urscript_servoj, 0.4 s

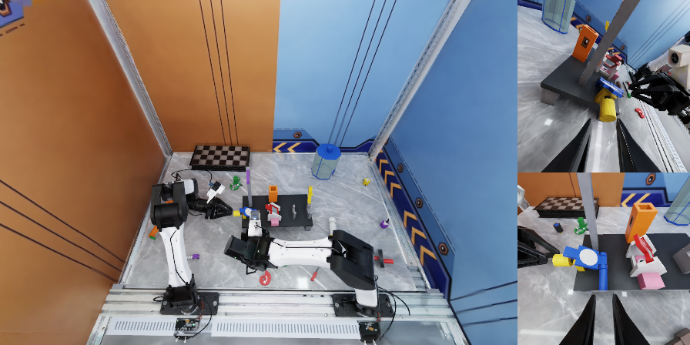R joints 75 114 77 -29 53 61, 245 75 104, 85 2 -53, 3 -100 0, 22. L joints 7 132 84 -92 71 105, 327 190 91, -11 -97 -21, -82 -3 57, 33. Camera -131 52 897, 64 1 -77, 1 -100 -1
servoj([1.3013, 1.9827, 1.3418, -0.4982, 0.9314, 1.0585]) # right
rq_move(196) # right
servoj([0.1260, 2.3002, 1.4626, -1.6029, 1.2420, 1.8403]) # left
rq_move(165) # left

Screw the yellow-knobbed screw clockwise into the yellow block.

rq_move(198) # right
servoj([0.0896, 2.2776, 1.4268, -1.5610, 1.2630, 1.7792]) # left
rq_move(167) # left
